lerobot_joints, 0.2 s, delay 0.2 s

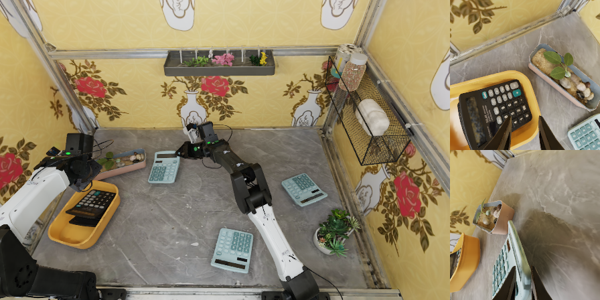R joints 28 160 139 -19 -42 26, 543 108 62, 20 86 -46, 49 -50 -72, 16. L joints 0 81 65 -45 -25 -54, 337 379 186, 45 44 -78, 83 -52 19, 30. Camera -149 -120 859, 67 3 -75, 2 -100 -3
{"right_j1.pos": 27.8, "right_j2.pos": 159.8, "right_j3.pos": 139.2, "right_j4.pos": -18.7, "right_j5.pos": -42.0, "right_j6.pos": 25.5, "right_grip.pos": 18, "left_j1.pos": 0.2, "left_j2.pos": 80.5, "left_j3.pos": 65.0, "left_j4.pos": -44.9, "left_j5.pos": -25.4, "left_j6.pos": -54.1, "left_grip.pos": 33}

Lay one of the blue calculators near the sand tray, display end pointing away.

{"right_j1.pos": 27.4, "right_j2.pos": 165.4, "right_j3.pos": 143.8, "right_j4.pos": -18.6, "right_j5.pos": -45.1, "right_j6.pos": 24.2, "right_grip.pos": 27, "left_j1.pos": 0.2, "left_j2.pos": 80.5, "left_j3.pos": 65.0, "left_j4.pos": -44.9, "left_j5.pos": -25.4, "left_j6.pos": -54.1, "left_grip.pos": 33}
